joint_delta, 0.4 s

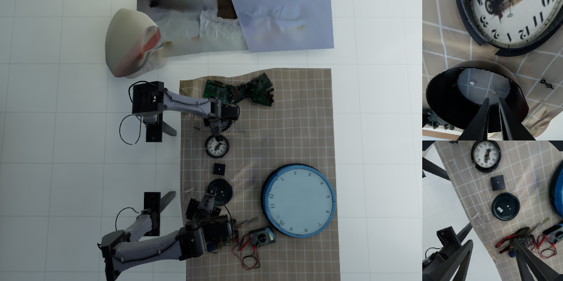R joints 12 86 86 -83 -11 -58, 266 -136 212, 7 23 -97, 94 -33 -1, 70. L joints -1 100 63 -50 0 75, 307 234 40, 4 2 -100, -97 -24 -4, 18. Camera 291 49 1027, 0 8 -100, 100 0 0

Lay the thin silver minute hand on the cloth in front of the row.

R500500500500500500499 L508523500515506514499
